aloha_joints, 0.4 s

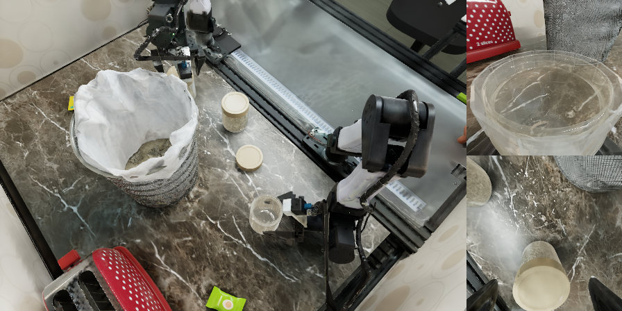R joints 38 76 61 -63 -1 -29, 201 -140 141, 15 15 -98, 91 -41 8, 93. L joints 38 110 22 22 79 67, 274 308 36, 66 -73 -17, -74 -67 -1, 78. Camera 479 406 792, -30 -34 -89, -75 66 0
[0.662, 1.928, 0.385, 0.375, 1.384, 1.172, 0.83, 0.663, 1.334, 1.068, -1.092, -0.010, -0.499, 0.99]

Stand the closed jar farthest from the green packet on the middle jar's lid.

[0.660, 1.999, 0.373, 0.416, 1.446, 1.203, 0.68, 0.663, 1.334, 1.068, -1.092, -0.006, -0.494, 1.00]
